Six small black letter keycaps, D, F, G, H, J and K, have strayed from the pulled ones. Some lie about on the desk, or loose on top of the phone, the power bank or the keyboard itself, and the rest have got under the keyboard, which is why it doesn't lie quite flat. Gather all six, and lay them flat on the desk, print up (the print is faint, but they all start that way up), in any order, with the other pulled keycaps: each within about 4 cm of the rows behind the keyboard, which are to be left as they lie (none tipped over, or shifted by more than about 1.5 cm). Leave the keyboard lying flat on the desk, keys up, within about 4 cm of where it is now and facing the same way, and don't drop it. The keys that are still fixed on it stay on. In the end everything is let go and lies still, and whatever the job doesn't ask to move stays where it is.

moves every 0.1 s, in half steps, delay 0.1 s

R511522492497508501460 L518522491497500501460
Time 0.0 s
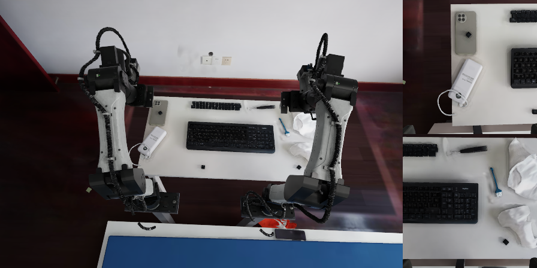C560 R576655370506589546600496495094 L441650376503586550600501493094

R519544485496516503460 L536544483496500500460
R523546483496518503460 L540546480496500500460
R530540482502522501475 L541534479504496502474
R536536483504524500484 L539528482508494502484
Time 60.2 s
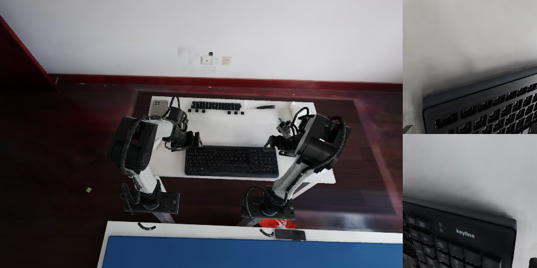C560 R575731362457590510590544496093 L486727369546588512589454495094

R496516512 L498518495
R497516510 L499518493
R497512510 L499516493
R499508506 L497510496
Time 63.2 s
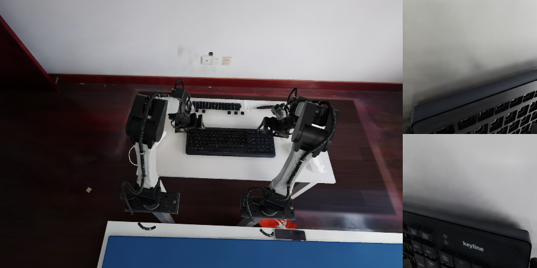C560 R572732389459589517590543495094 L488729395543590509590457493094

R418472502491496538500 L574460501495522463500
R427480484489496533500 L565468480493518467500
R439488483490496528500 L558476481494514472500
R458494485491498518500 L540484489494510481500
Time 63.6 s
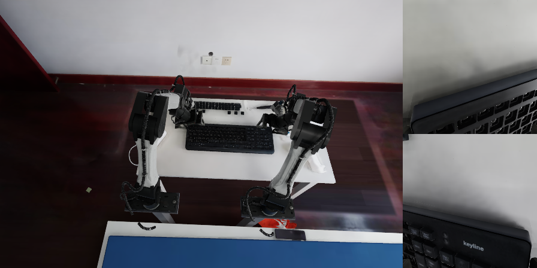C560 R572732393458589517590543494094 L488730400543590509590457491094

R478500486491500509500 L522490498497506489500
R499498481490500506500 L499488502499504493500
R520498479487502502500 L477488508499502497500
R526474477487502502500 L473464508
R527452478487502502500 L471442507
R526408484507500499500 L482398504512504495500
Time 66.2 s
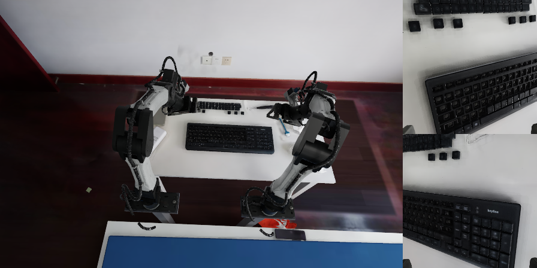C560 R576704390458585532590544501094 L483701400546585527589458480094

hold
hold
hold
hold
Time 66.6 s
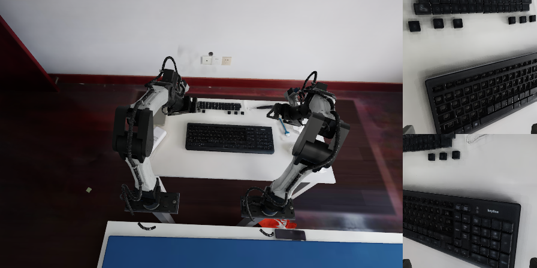C560 R576705390458585532590544501094 L483701400546585527589458480094

hold
hold
hold
hold
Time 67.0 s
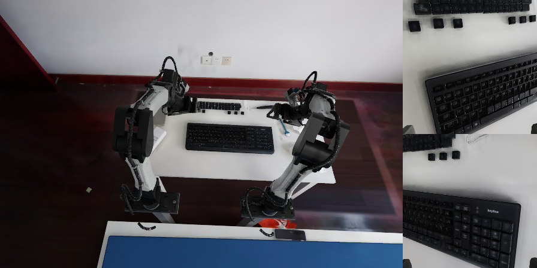C560 R576705390458585532590544501094 L483701400546585527589458480094

done
